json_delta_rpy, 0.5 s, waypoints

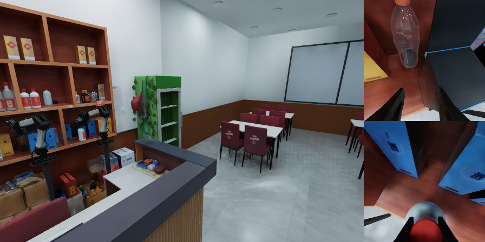R 348 -170 187, 65 25 -72, 37 -93 1, 33. L 339 382 231, 80 -32 -52, -28 -95 14, 46. Camera -2008 660 786, 61 -76 -24, -78 -62 0

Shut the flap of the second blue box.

{"right": {"position": {"x": 13.0, "y": 20.4, "z": 8.8}, "rotation": {"roll": 2.0, "pitch": -3.3, "yaw": 2.1}, "grip": 0.00}, "left": {"position": {"x": 36.0, "y": 13.1, "z": 41.9}, "rotation": {"roll": 2.2, "pitch": -15.6, "yaw": -18.4}, "grip": 0.49}}
